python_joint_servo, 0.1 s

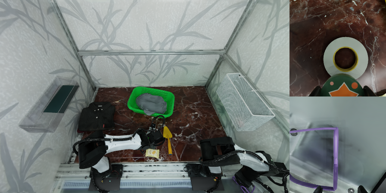R joints -97 63 38 -58 11 52, -58 -476 72, -22 -10 -97, -48 88 2, 38. L joints -68 89 52 -35 -20 -46, 173 30 61, 42 -13 -90, -33 -94 -1, 47. Camera -122 58 885, 64 0 -77, 0 -100 -1
right.servo_j([-1.701, 1.094, 0.664, -1.012, 0.200, 0.909])
right.gripper.move(0.038)
left.servo_j([-1.188, 1.559, 0.907, -0.611, -0.354, -0.799])
left.gripper.move(0.047)

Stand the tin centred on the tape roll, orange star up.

right.servo_j([-1.758, 1.166, 0.619, -0.871, 0.192, 0.849])
left.servo_j([-1.131, 1.630, 0.965, -0.569, -0.327, -0.737])
left.gripper.move(0.044)
